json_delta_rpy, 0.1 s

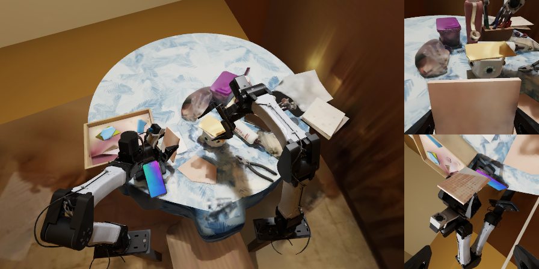R 333 -53 249, -12 84 -52, -69 -45 -56, 94. L 347 104 159, 56 -76 -34, -80 -60 3, 86. Camera -139 -7 942, 54 -3 -84, -9 -100 -2

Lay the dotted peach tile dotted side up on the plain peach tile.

{"right": {"position": {"x": 2.1, "y": 11.6, "z": -1.8}, "rotation": {"roll": 1.1, "pitch": 3.8, "yaw": 0.5}}, "left": {"position": {"x": -5.3, "y": 1.6, "z": 6.9}, "rotation": {"roll": -1.6, "pitch": -3.1, "yaw": -2.4}, "grip": 0.47}}
